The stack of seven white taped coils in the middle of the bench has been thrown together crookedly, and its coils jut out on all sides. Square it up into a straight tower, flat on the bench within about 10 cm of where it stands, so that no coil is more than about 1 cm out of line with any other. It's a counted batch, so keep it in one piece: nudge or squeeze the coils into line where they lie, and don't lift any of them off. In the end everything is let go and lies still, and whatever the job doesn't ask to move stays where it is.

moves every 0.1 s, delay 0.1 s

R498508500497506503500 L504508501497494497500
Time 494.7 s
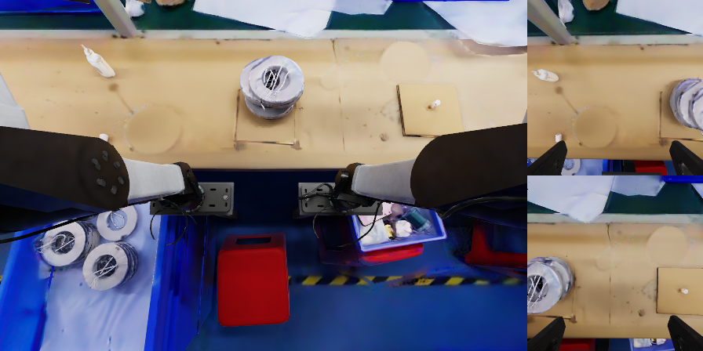C576 R564564340500588547600500500095 L446565340500589546600501497095

R495517500494512506500 L508516503494489495500
R491533500490522511500 L515532506489480490500
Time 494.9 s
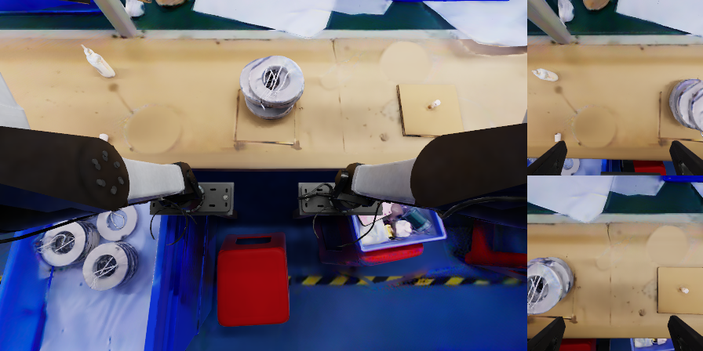C576 R563566340500589546600502496095 L447566340501589545600499500095

R487545501487529514500 L519544508486473488500
R486551502485534516500 L520550510484468486500
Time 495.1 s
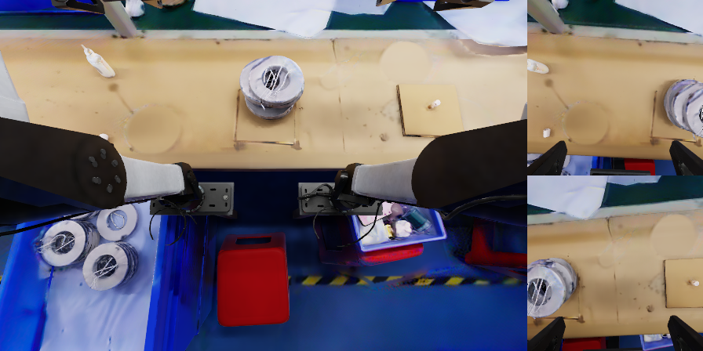C576 R561573340499592539599508485095 L451572341503593537599494509095

R486550503486537517500 L520549510485465486500
R486549503486539517500 L520547511486463486500
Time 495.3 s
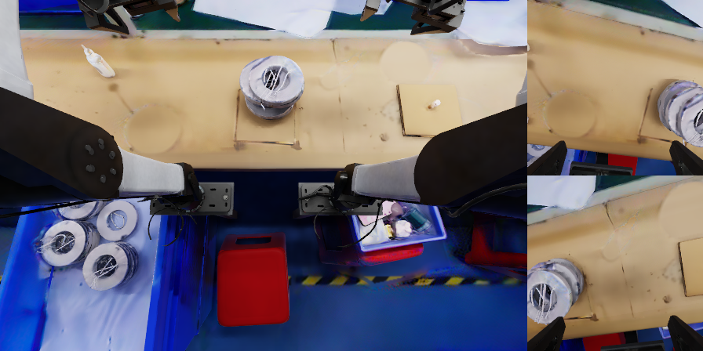C576 R558581340496595531594514469095 L455581342504596528596489524095

R485548502486539517500 L521548510486463486500
R484548503486539517500 L523548509486463486500
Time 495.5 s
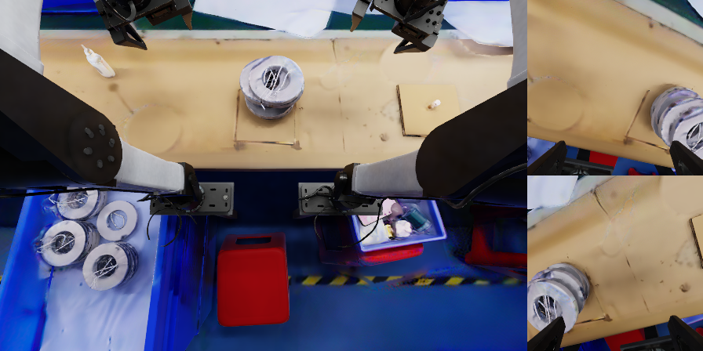C576 R557589340495597524585517450095 L458588343505598521590486541095

R482548503486539517500 L524549509485463485500
R480549503486539518500 L526549508485463484500
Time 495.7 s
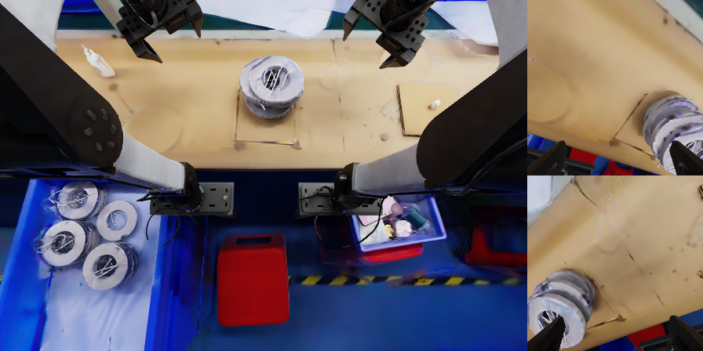C576 R555598340491598517573518434095 L461597345508599514581485557095

R479548503486538518500 L527549507484464484500
R478548503486538519500 L528550505484464484500
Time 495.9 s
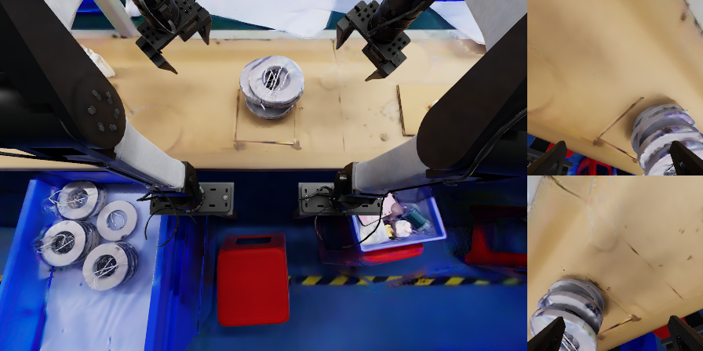C576 R553606340486598512558518421095 L464605346514599508569485571095

R477548503485538519500 L529550505484465484500
R476548502485538519500 L529550503484465484500
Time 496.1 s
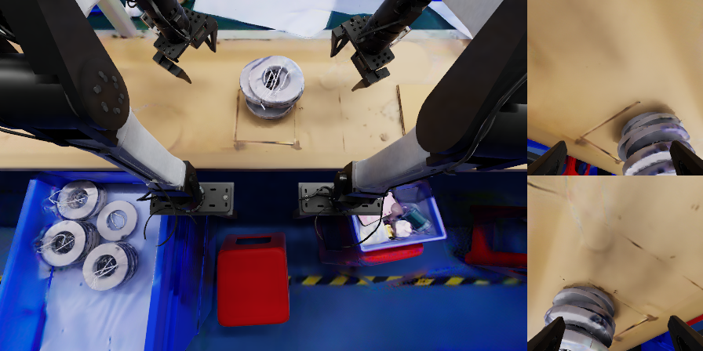C576 R550614341479597508541516410095 L468613347520598503555486582095

R476548503485538519500 L529549503483465483500
R477543503486535517500 L527545501484467485500
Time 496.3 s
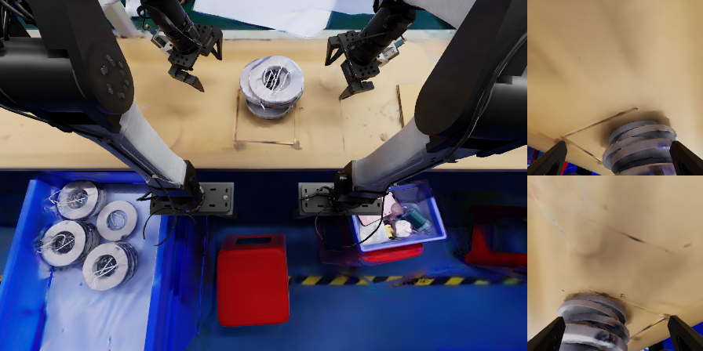C576 R547622341472596505523512403095 L472621348526596499540490591095

R479539503488531516500 L526541501486470486500
R483529503491524513500 L521531500489477489500
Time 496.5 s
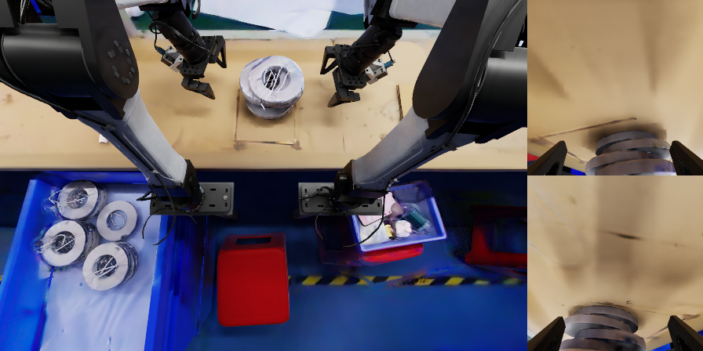C576 R544629341466594504507506400095 L475628348533594497525494597095

R485522502493518510500 L518524500492483491500
R490511501495512507500 L512514499494489494500
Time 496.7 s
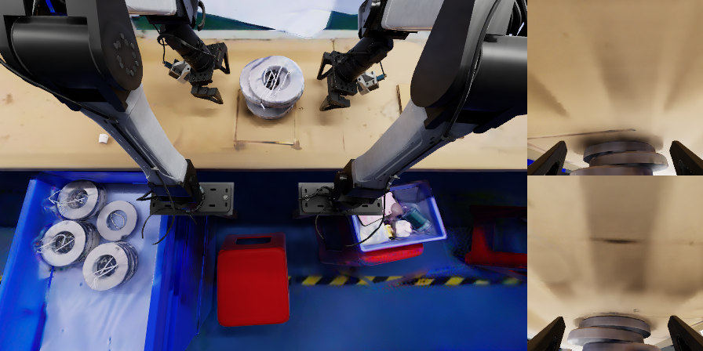C576 R542633342462592505497504400095 L477633349537593497516496599095

R493506499496507505500 L509508497495493496500
R495503495496504503500 L506504495495496497500
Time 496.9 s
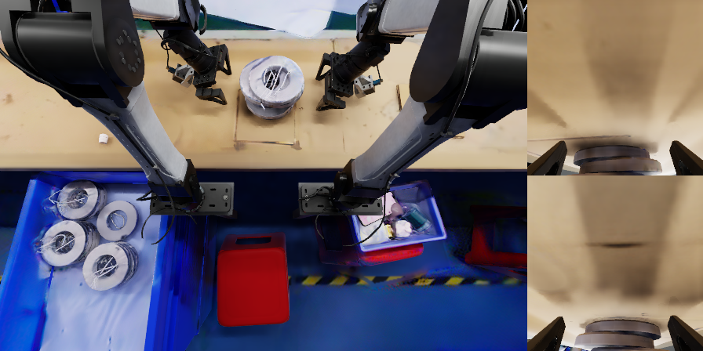C576 R542634343460592507492504400095 L478634350539592499512496599095

R495503493495502503500 L505503492495498498500
R496503491495501502500 L504504491494499499500
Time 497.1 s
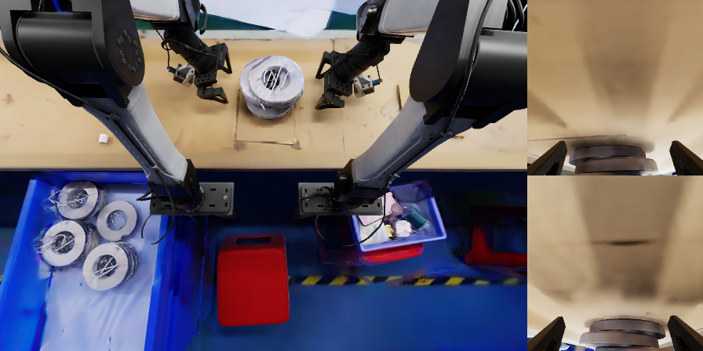C576 R541634344460591508491505401095 L478633350540592500511495599095

R496503490495501502500 L503504490494499499500
R496503490495500502500 L503503490495499499500
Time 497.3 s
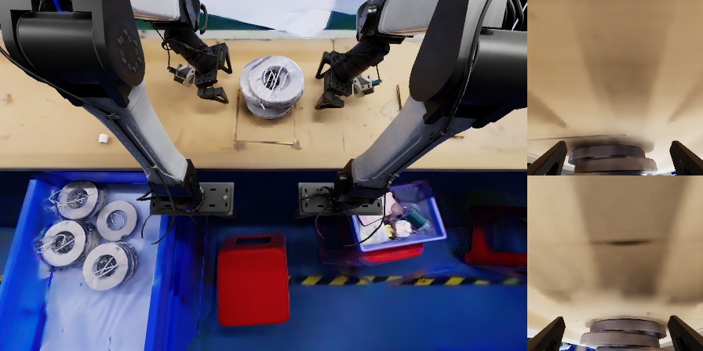C576 R541634343459591507490504401095 L479634350540592499511497599095

R497502491496500501500 L501502492496499499500
R498501494497500501500 L501501493497500500500
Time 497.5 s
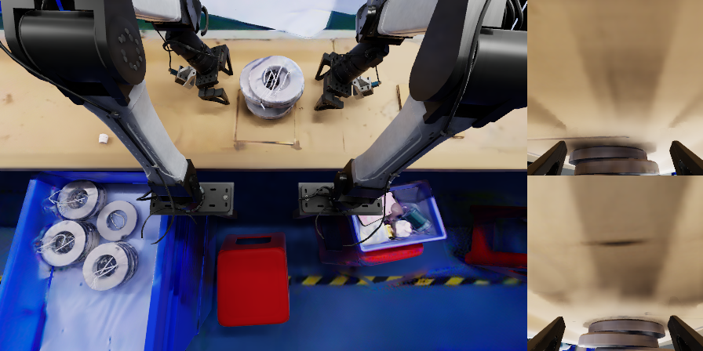C576 R541635342459591506490502401095 L479634349541591497510498599095

R499500496 L500500496
R499500497 L500500497
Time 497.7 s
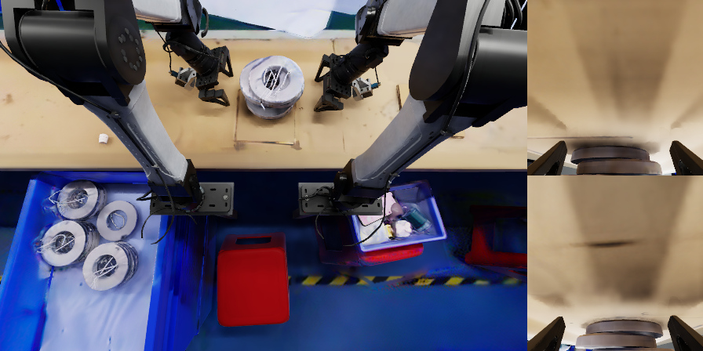C576 R541635342458591505490501401095 L479634348541591496510500599095

hold
hold
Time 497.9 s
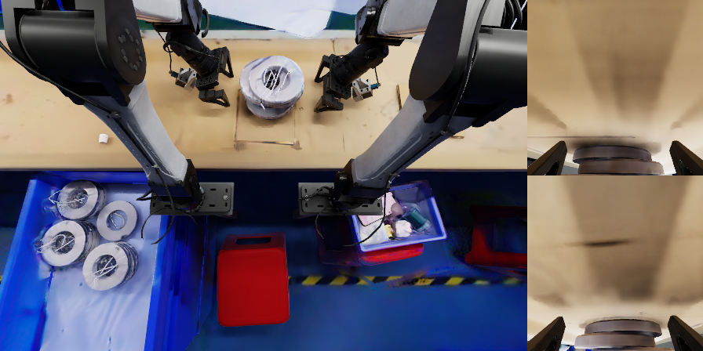C576 R540635341458591504490500401095 L479634348541591496510500599095

hold
hold
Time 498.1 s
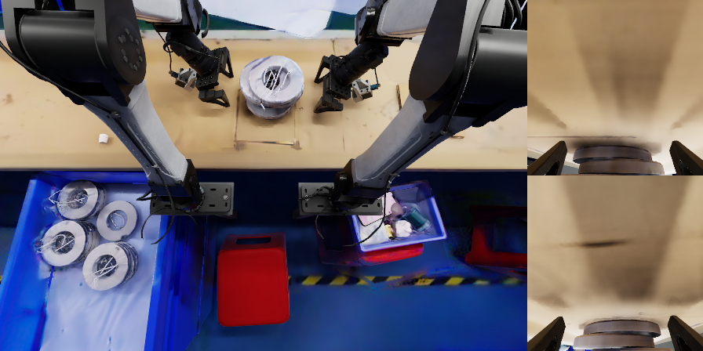C576 R540635341458591504490500400095 L479635348541591496510500599095

hold
R487503503499500500500 L509502499499500500500
R475508505498500500500 L519505498498500500500
R465507504497500500500 L526505496497500501500
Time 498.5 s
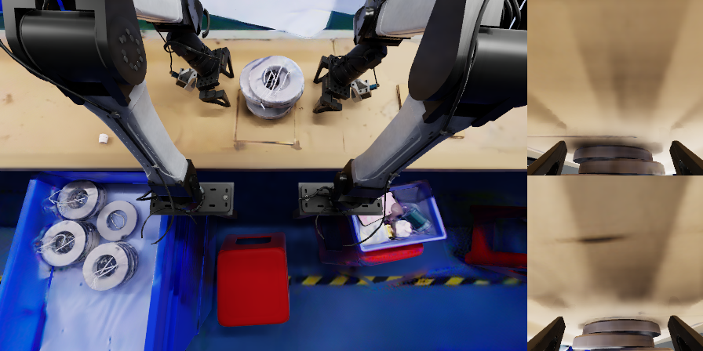C576 R537635341458591502492498400095 L481635347540591494511501599095

R464505505498501499500 L528504496497499501500
R469500506500503500500 L526500498498498499500
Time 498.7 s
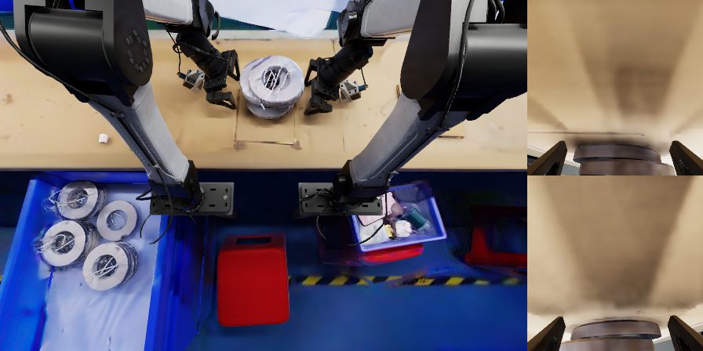C576 R530637340458591498494495400095 L487635345540591491513504599095

R473497508501503501500 L525497500499498497500
R475493511503502505500 L528494502500499492500
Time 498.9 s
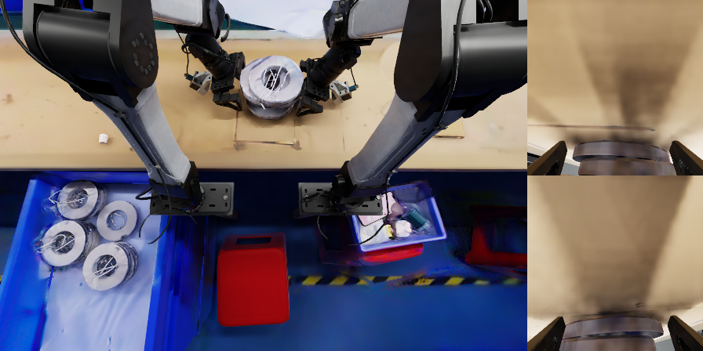C576 R526637339458591497493494400095 L489636344539591490512506599095

R473489513505500510500 L537490501501501488500
R464484514506497515500 L546485499501503483500
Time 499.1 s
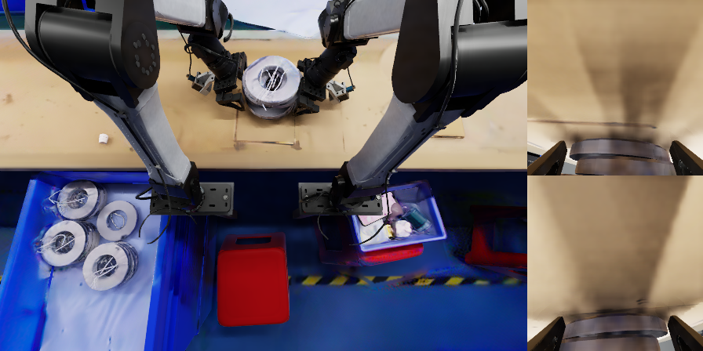C576 R525637340459591497491493401095 L491635344541591490511506599095

R454478515508495520500 L554480498501505479500
R456479515508495520500 L555480498501505479500
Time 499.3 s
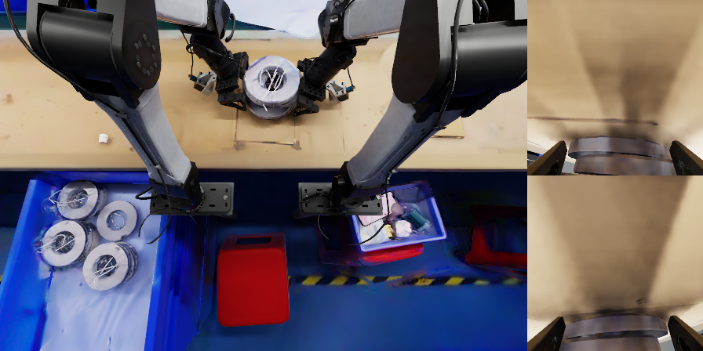C576 R525637340459591498491493401095 L492635344541591490511506599095

R458480514507495519500 L555480497500505479500
R460480513507495519495 L552480497501506479495
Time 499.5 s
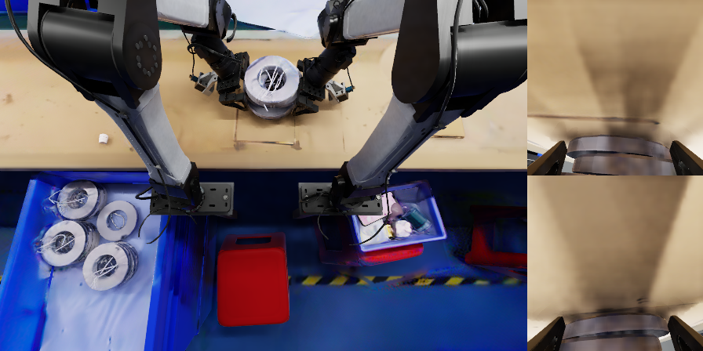C576 R525637340458591498490493401095 L492635344541591490510506599095

R461480513507495519495 L551480497501506479495
R462480513507495519495 L551480497501506479490
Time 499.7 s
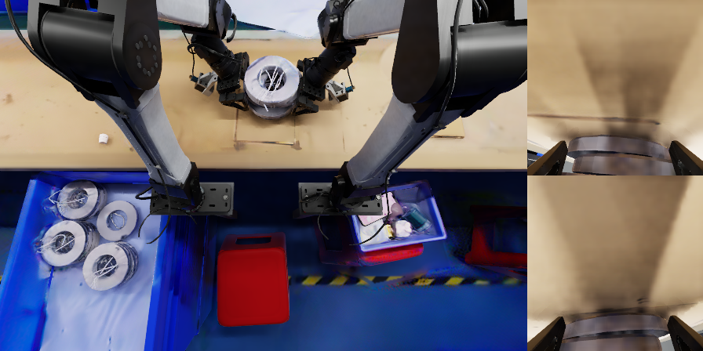C576 R525637340458591498490493401094 L492635344540591490510507599093

R462480512507495519505 L550480497501507478495
R462480512507495519500 L550480498502507478490
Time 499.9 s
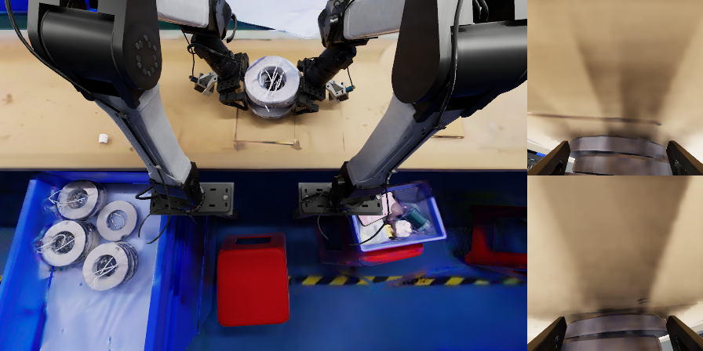C576 R525637340458591498491494401091 L492635344540591490509508599087

R462480512507495520505 L550479498502508478490
R464480512507495520500 L548479498502508478490
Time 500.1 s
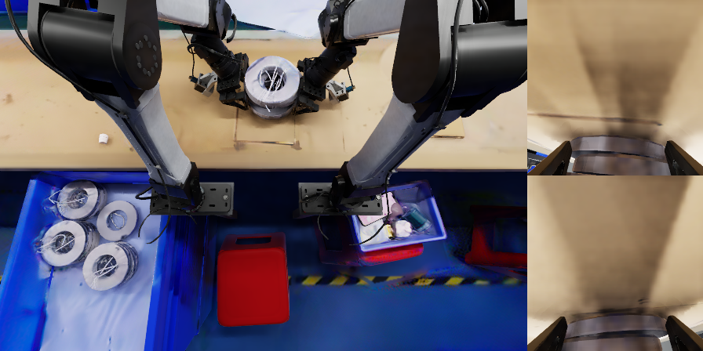C576 R525637340458591498491494401090 L492635344540591490508507599080

R465480511506495519500 L547479497502508477490
R465480511506495519505 L548479497502508477490
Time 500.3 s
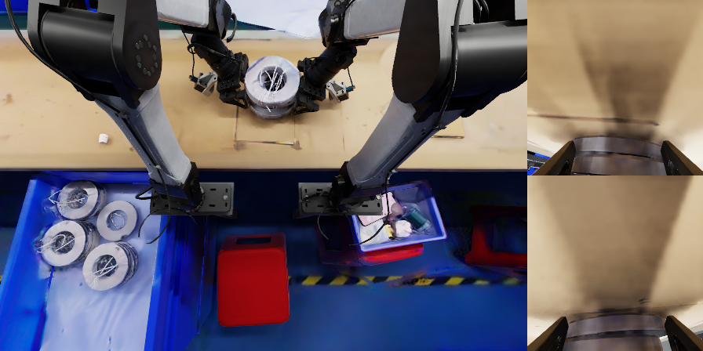C576 R525637340458591498491494401089 L492635345540591491509506599076

R465480511506495519500 L548479497501508477490
R465480511506495519500 L550477495500508475490
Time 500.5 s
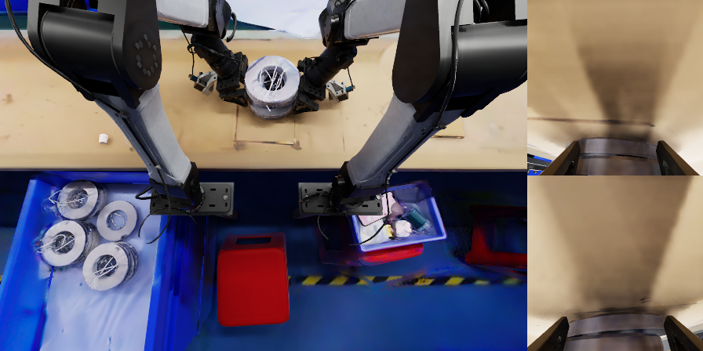C576 R525637340458591499491494401088 L491636345539592491509505599070

R465480511506495519500 L548478495500507476490
R465481511506495518505 L547478495500507477490
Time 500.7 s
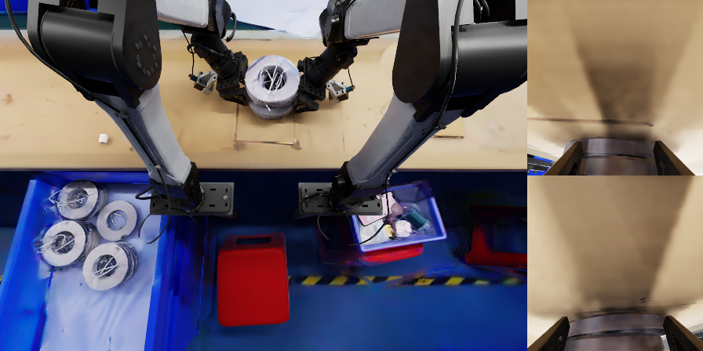C576 R525637340457590499490494401086 L492636345540591492510504599063

R465481510507494518500 L547478493499507477490
R476486509505496513500 L534484495499505483490
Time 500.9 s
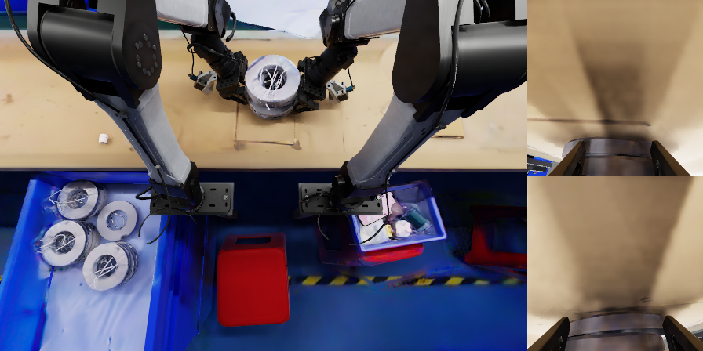C576 R525637340457590499490494401085 L491636346539592492509504599056

R488491508504497508505 L524488497499504487490
R499495506503498503500 L510493498499502493500
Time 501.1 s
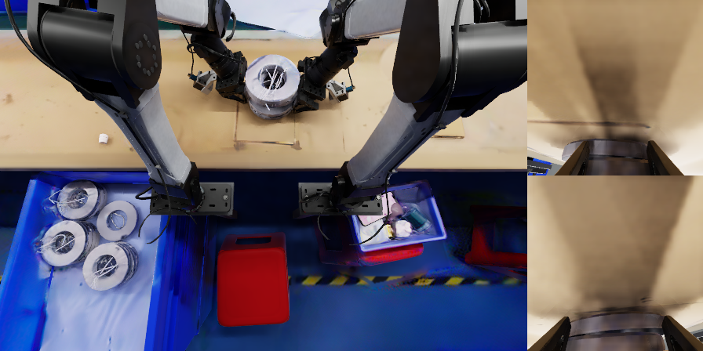C576 R525637340457590499490494401084 L491636346539592492509504599050

R507498504502499500500 L500496499500501497504
R512500504502500497505 L493499500499501500507
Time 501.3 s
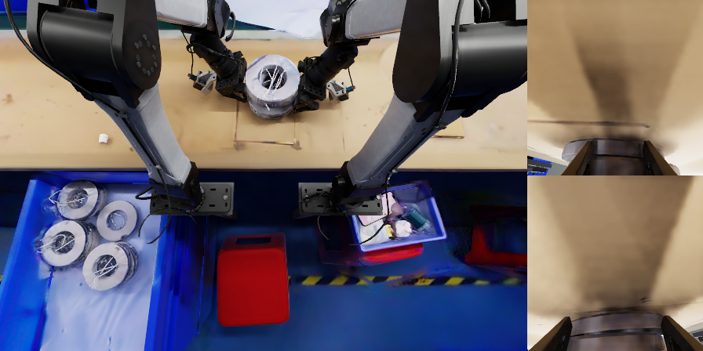C576 R525636340457590499490494401081 L491636345539592492509505599049

R516491499504500497514 L488491497502501500540
R520483494506500496514 L483483494506501501540
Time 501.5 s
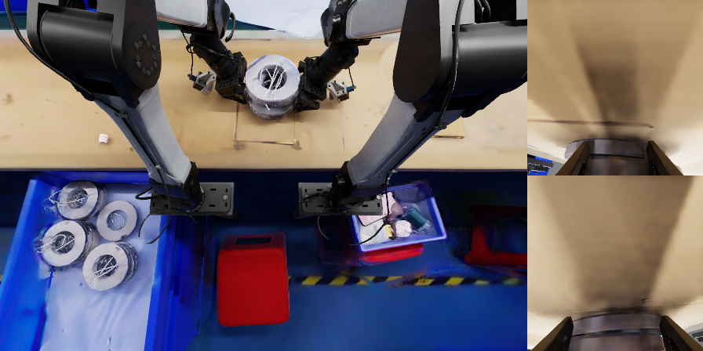C576 R526637340457590499490494401085 L491636345539592491510505599071

R519478494506500495509 L483478496506500502523
R516475498505499494500 L486472501506500503500
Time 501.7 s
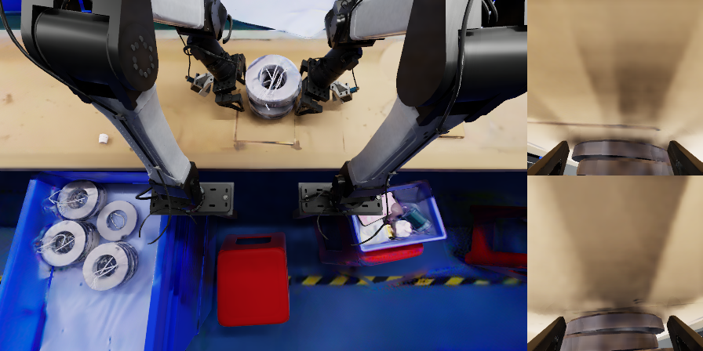C576 R528634338458591501490496401093 L488634342539592492510505599093

R511482502503499494500 L491478506505501504500
R509488503502499494500 L493485506504501504500
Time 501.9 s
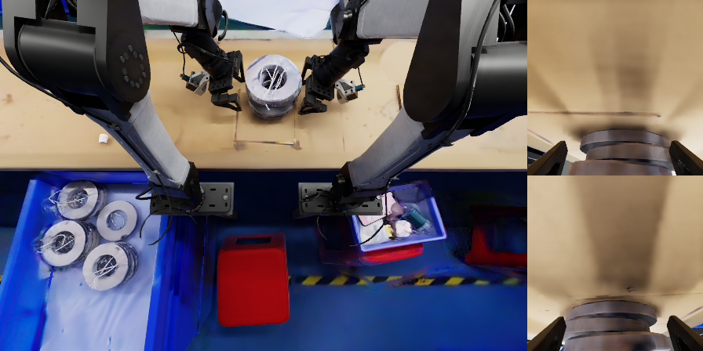C576 R529632337460591501490496401093 L487631342538592492510504599094

R508490506503499495500 L494488508505501503500
R507490508504499496500 L495489508505501502500
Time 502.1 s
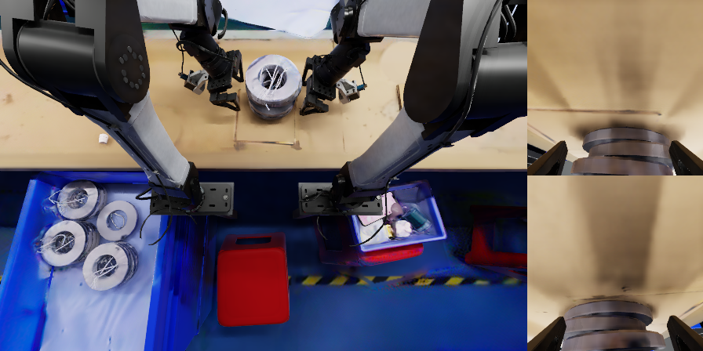C576 R530631337461592499490495401093 L487631341537593491510505599094

R507490509505500497500 L497488510506501501500
R506490510506500498500 L497488510506500501500
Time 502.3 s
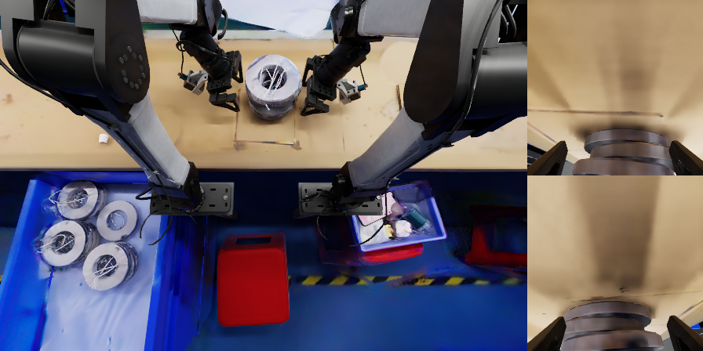C576 R530631337461592499490495401093 L486631341536593491510505599094

R506491510506500498500 L498489510505500501500
R504492509505499498500 L498493507504500500500
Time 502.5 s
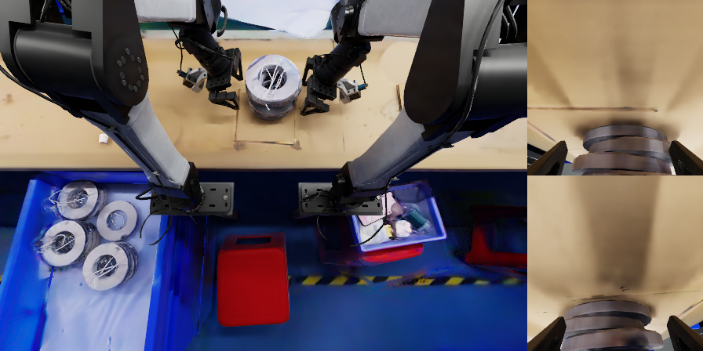C576 R530630337462592500490496401093 L487628343536593495511502599094

R503495507503499499500 L498498503
R502498503
